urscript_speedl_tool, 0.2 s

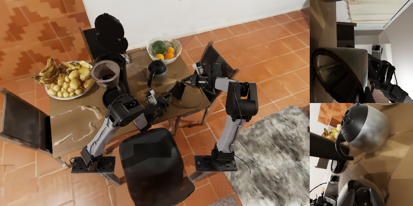R 188 774 641, -85 38 36, 50 79 35, 22. L 103 796 554, 62 -12 77, -8 -99 -9, 11. Camera 885, 1 85 53, 100 -2 0

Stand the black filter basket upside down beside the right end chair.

speedl(in_tool([-0.001, 0.000, 0.000, 0.00, 0.00, 0.00]), a=5) # right
rq_move(255) # right
speedl(in_tool([0.000, -0.007, -0.003, 0.01, 0.00, 0.00]), a=5) # left
rq_move(183) # left
